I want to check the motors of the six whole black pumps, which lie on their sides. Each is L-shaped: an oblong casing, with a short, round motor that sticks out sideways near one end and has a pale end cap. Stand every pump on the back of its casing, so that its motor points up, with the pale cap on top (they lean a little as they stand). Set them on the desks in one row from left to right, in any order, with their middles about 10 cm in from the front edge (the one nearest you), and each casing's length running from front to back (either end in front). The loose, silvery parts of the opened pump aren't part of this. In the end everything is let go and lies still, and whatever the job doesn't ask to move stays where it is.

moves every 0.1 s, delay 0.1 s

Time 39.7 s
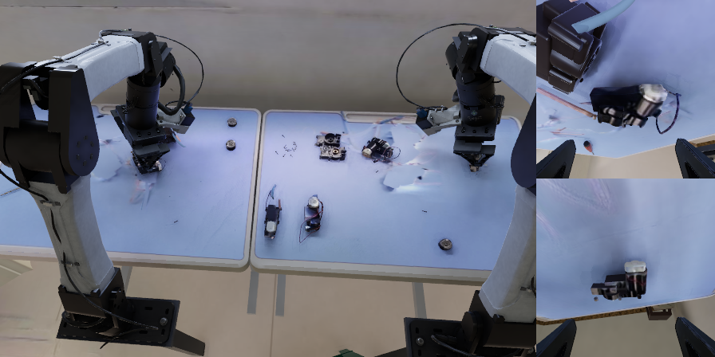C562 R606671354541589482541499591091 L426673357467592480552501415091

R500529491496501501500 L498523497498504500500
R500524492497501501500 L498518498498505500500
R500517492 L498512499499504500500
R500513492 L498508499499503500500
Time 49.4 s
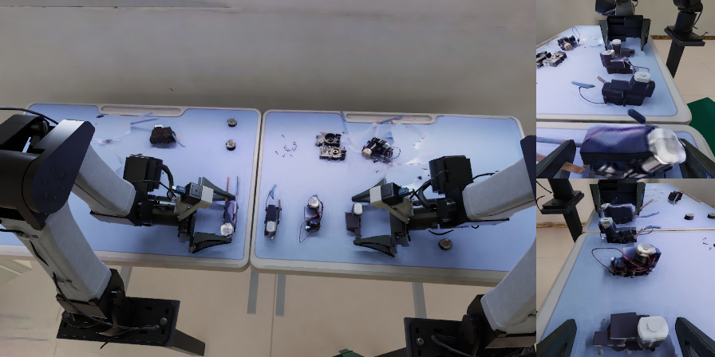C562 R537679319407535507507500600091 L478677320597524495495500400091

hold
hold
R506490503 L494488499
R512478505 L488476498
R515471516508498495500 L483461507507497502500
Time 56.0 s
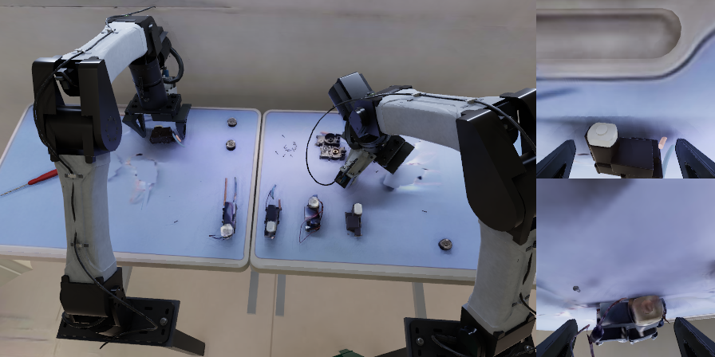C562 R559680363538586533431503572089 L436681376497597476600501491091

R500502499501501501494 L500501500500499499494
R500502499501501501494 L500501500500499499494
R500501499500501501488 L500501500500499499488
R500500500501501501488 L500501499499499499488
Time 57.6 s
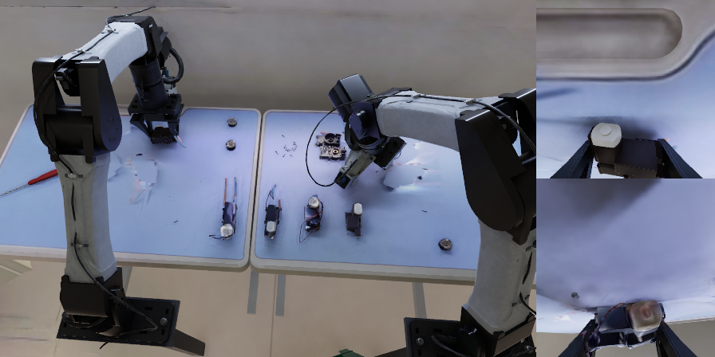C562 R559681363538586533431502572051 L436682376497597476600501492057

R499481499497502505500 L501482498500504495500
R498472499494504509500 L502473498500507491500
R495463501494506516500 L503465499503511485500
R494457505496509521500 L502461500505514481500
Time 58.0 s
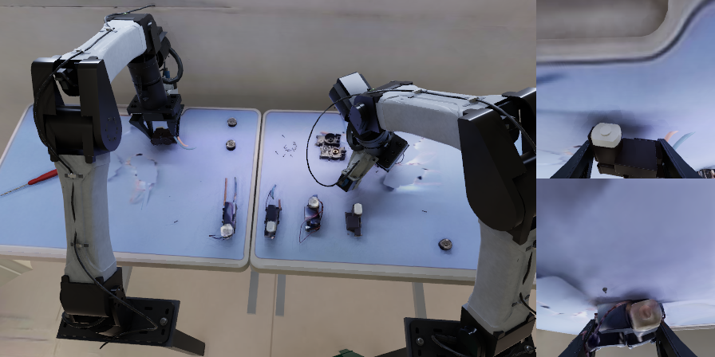C562 R559679359537590523432510573051 L437679374501596472599496489057

R495465506499507517500 L501465501506511485500
R492473510504504513500 L501468505508508491500
R492480509505501508500 L502472507509505495500
R495483507504501506500 L501475506508503497500
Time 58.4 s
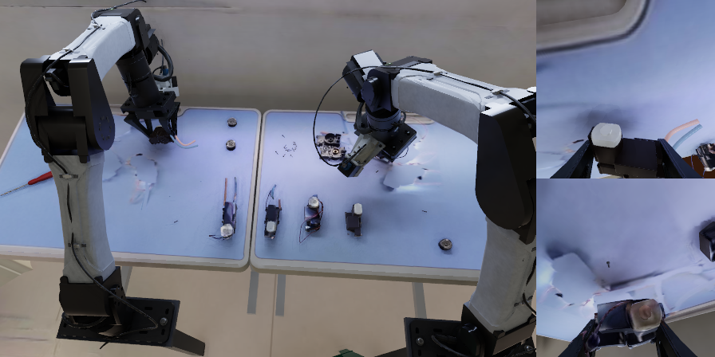C562 R559673358528595516436506577051 L437676372511595469597482482057

R497482508505501505500 L500476506507502498500
R498482508505501504500 L499477505507502499500
R499483508505501503500 L498480505506501499500
R500487506504501502500 L498486504504501500500
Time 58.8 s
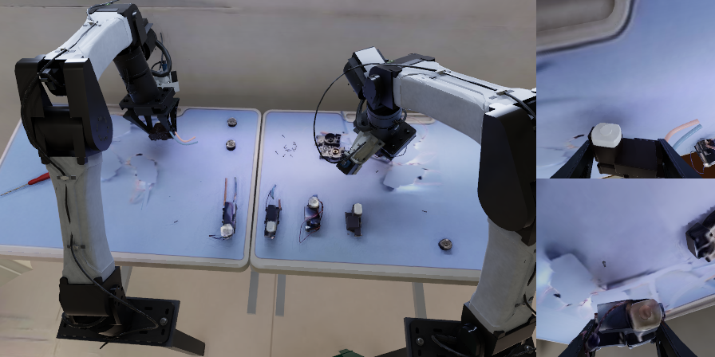C562 R558671359525595517436503577051 L438672373513595473596481479057

R501495502 L498495502
L498501500
L498502499
L499502499
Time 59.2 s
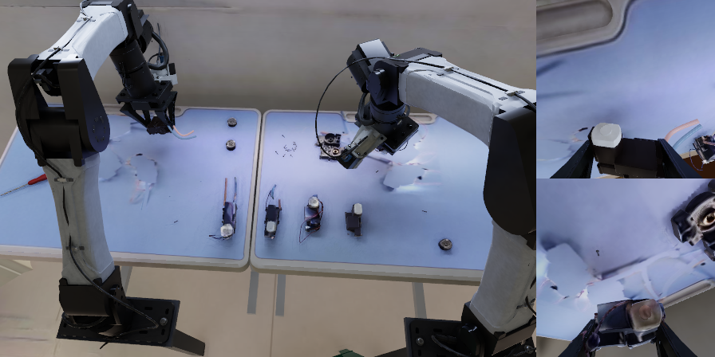C562 R558669361524595520437500577051 L438669374513596476596482478057

L499502499
L499502499
R501502499 L499502499
R501502499 L500502499
R501502499 L500502499
R500502499 L499502499
L499502499
R501498489497503506500 L505498489504504496500
R501494479496506512500 L510494479510508491500
R501494470495508517500 L515490469513511487500
R499494468495509520500 L519486467515513484500
R496498467494509521500 L521490466515514483500
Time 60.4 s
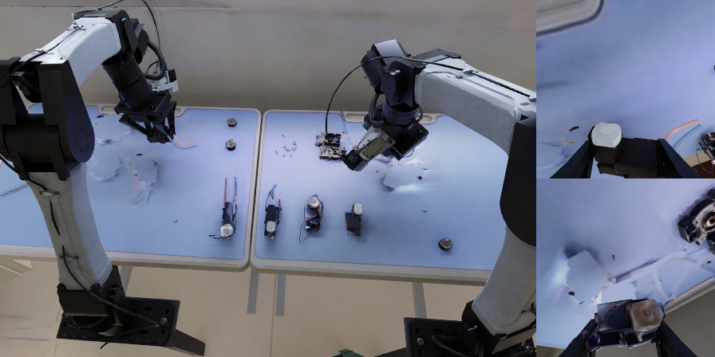C562 R560667355515598516442495582051 L439669367518597485593478469057

R495502467493509522500 L521496465514515483500
R494504468493509522500 L521499465513515483500
R493504470493509523500 L521499467514515482500
R491503471494509523500 L521500469514516482500
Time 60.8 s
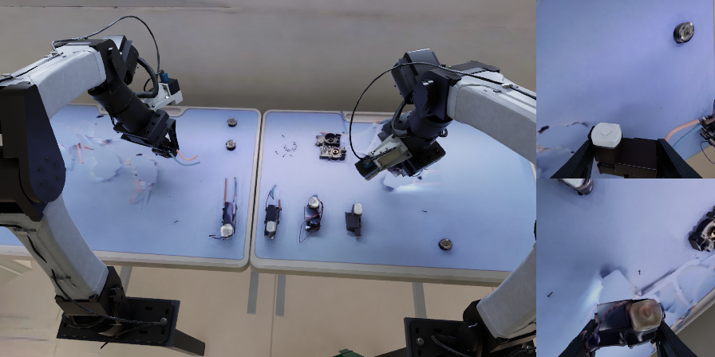C562 R561667344496600509453490588052 L444667357531595498584472453057

R491503472494509523500 L521500469514516482500
R491504473494509523500 L521501470515516482500
R491504475494509524500 L521501471515516481500
R490505476493509524500 L520501472515516481500
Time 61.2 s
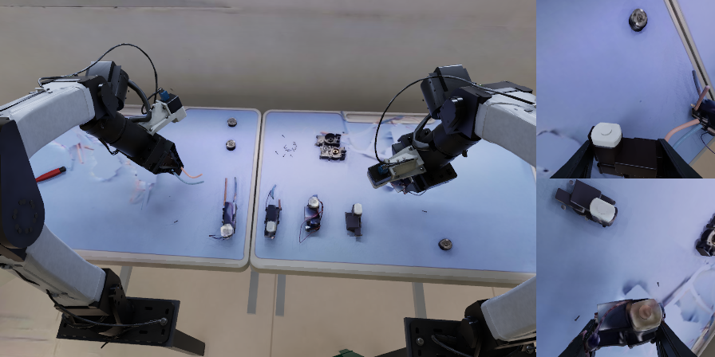C562 R561668335477597506466486593052 L448668348545589508572470437057

R490504477494508524500 L520501473515517481500
R489504478494508524500 L520502474516517481500
R490504479494508525500 L520502475516517481500
R490504481494508525500 L519502475516517481500
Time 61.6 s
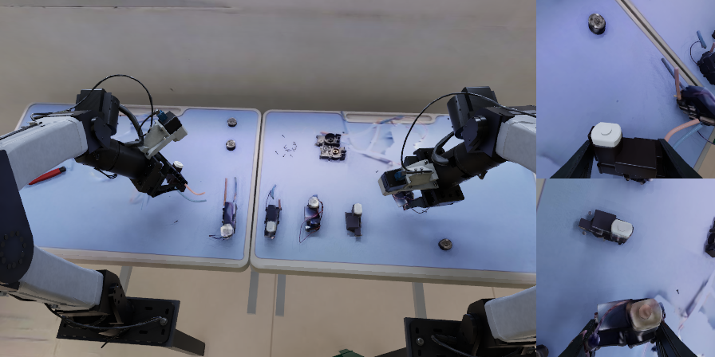C562 R561671328458591504480486597052 L451670340559579515557471423057

R489504482495508525500 L518502476517517480500
R489504484496508525500 L517502478518517480500
R489503485496508525500 L517502479518517480500
R490503487496508525500 L516502481519517480500
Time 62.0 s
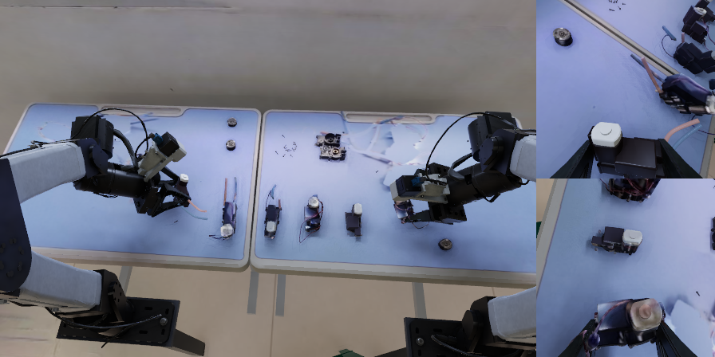C562 R561673322440580505495490599052 L454672334573566517542477412057

R489505488496507525500 L515505481518517480500
R490507490495507525500 L514506483517517480500
R490506491495506524500 L513505485517516481500
R491503494497504520500 L511501489515512483500
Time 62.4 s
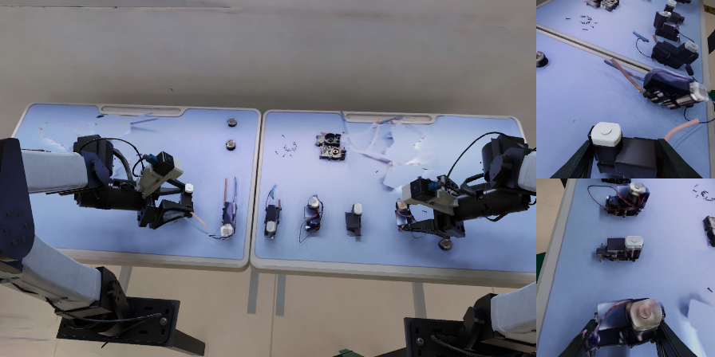C562 R560676319426566509508495600052 L456675330584552514524485404057

R491502496499504518500 L509500491514510485500
R492503497499504517500 L508500492513509485500
R492504496498504515500 L507501495511507487500
R493504496499502511500 L505500500511504490500
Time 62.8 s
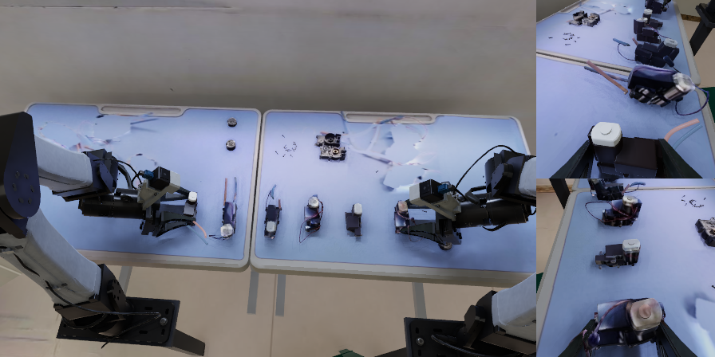C562 R559678319418556513514499599052 L458677327591541509513493401057

R494504496500501508500 L504499503508502492500
R494504497500500506500 L503498502505500493500
R495503496500500506500 L502498502503500494500
R495501496499499505500 L502497502502499495500
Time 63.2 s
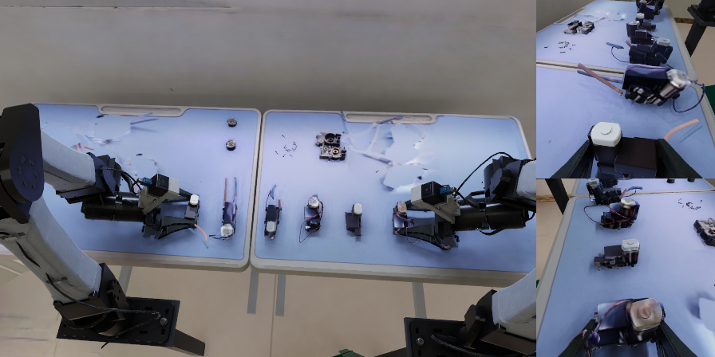C562 R559679319416552514516499599052 L459678326593537508509499400057

R495501496499499505500 L502497502501499495500
R495501496499500505500 L503497502500499495500
R495501497499500505500 L503497502500499495500
R496500497500500504500 L502497501500499496500
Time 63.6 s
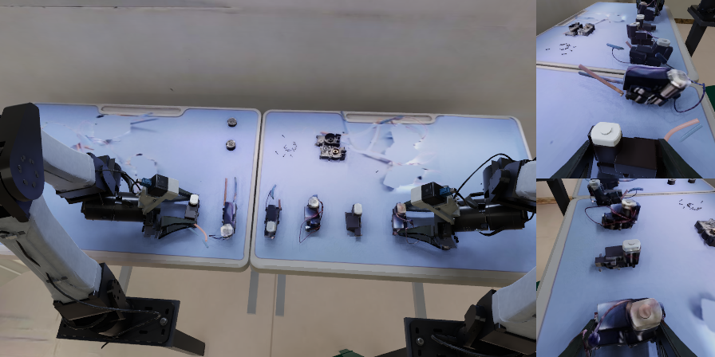C562 R559679318415551514516500599052 L459678326593535508509499400057

R497500498 L502498501
hold
hold
hold
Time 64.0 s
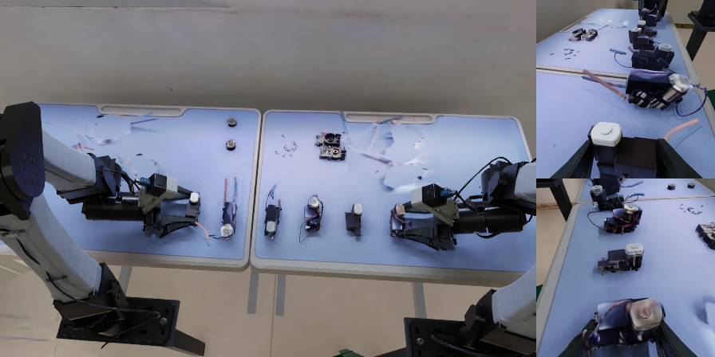C562 R558679318413548514516500599052 L459678327594533509510500400057

hold
hold
R500501500500500499540 L500501499500501500535
R500500500500500499540 L500501499500501500535
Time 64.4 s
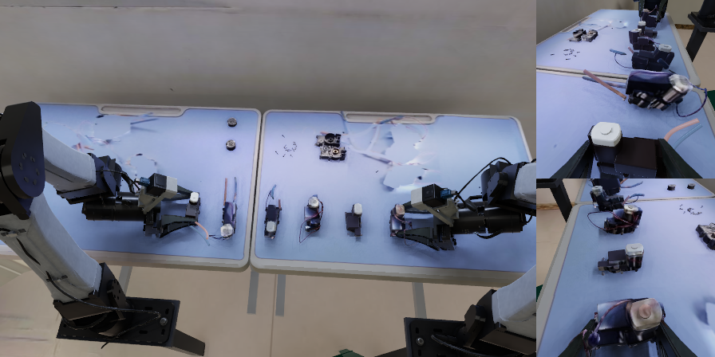C562 R558679318413548514516500599060 L459677327594532509510500401065

R500500500499500499523 L500501500500500501518
hold
hold
hold
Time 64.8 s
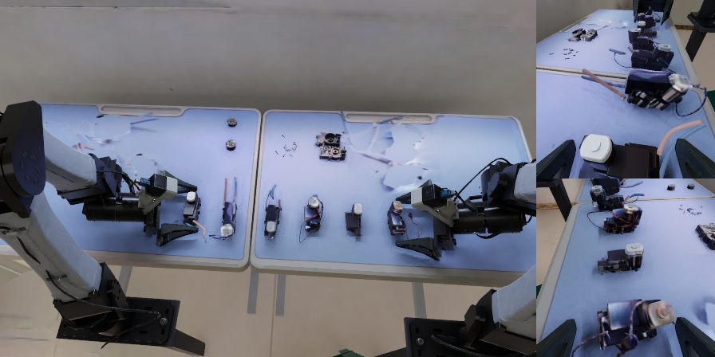C562 R558679318413548514516499599091 L459678327594532509510500400091

hold
R506487500 L494487499
R511475499 L488474499
R519461507501503494500 L481463507502498506500
R524455514502506489500 L478459513503497512500
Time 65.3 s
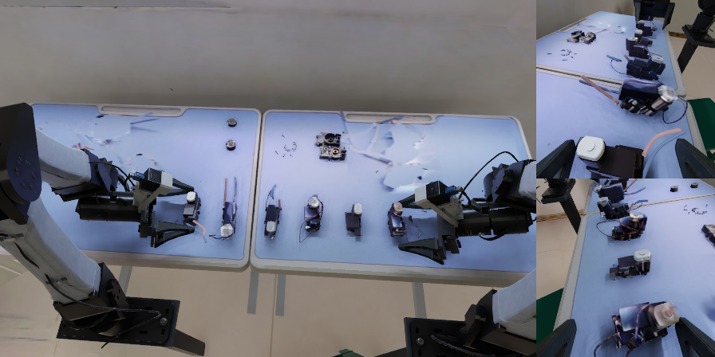C562 R558674315412547511517509598091 L458672325595531508511490401091

R525453517499508485500 L479457515499495516500
R525455518493510485500 L480458517493494517500
R525458520489512485500 L481462519488492517500
R525461521487514485500 L482465520485490517500
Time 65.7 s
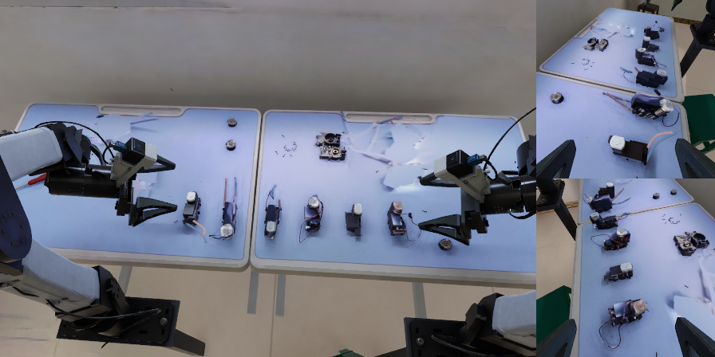C562 R564657319419556516525510596091 L452655330589543512516492402091

R522467518487515484500 L484472516484489517500
R520472514487515484500 L485477512483489518500
R514483507490511488500 L490488506487492513500
R508492504494506492500 L494497503492495509500
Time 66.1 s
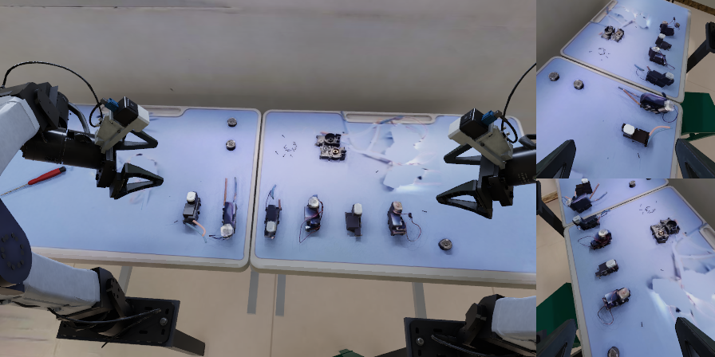C562 R570646325429568519540517590091 L448645336580558514528483406091

R504498501497502495500 L497502499495498505500
R503497502499501496500 L498501499498499503500
R502496503501500497500
R502495503501499497500
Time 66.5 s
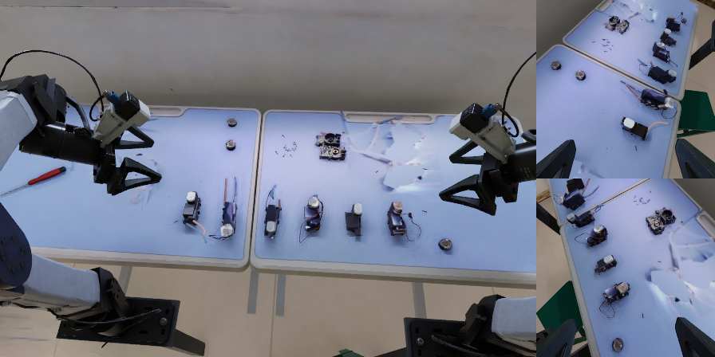C562 R571646325432572518545521587091 L447645337577562513532479408091

R501496502
R501497502 L500498500
L500498501
hold
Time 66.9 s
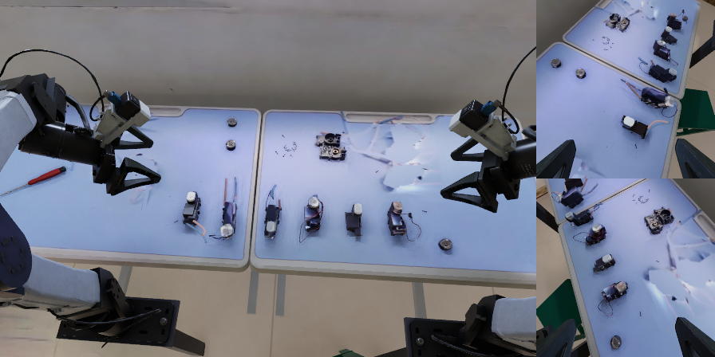C562 R572645325434573518545519587091 L447645336576563513533480408091

hold
hold
hold
hold
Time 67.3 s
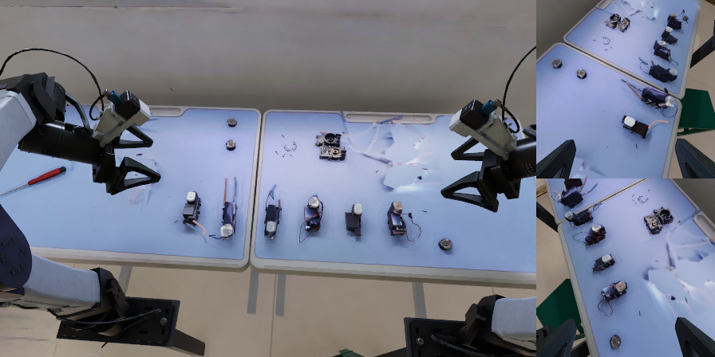C562 R572645325434573518545519587091 L447645337576564513533480408091

hold
hold
hold
hold
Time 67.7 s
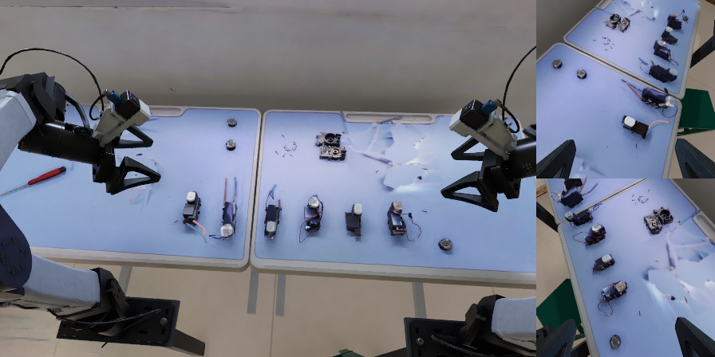C562 R572645325434573518545519588091 L447645337576564513532480408091

hold
hold
hold
hold
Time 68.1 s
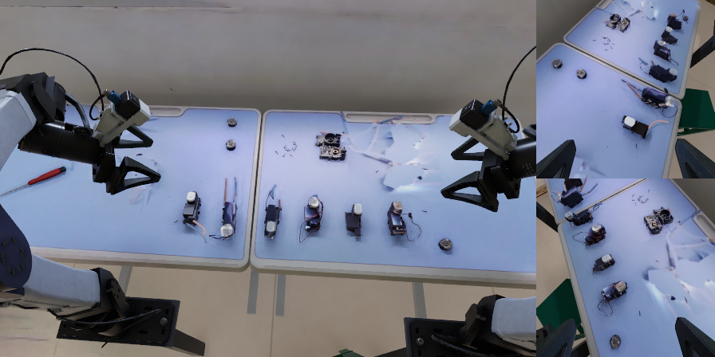C562 R572645325434573518545519588091 L447645337576564513532480408091

done
